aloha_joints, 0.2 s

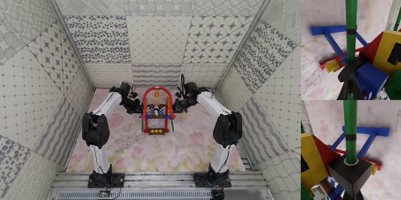R joints 15 111 99 -65 -43 19, 373 -90 168, -2 70 -72, -1 -72 -70, 8. L joints -13 112 98 -65 43 -18, 372 108 169, -2 -70 -71, 3 -71 70, 8. Camera -118 57 881, 64 -1 -77, 0 -100 0
[-0.228, 1.955, 1.718, -1.142, 0.742, -0.322, 0.09, 0.256, 1.946, 1.732, -1.130, -0.745, 0.335, 0.09]

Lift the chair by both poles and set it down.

[-0.224, 1.948, 1.667, -1.094, 0.757, -0.312, 0.00, 0.250, 1.923, 1.669, -1.079, -0.753, 0.338, 0.00]
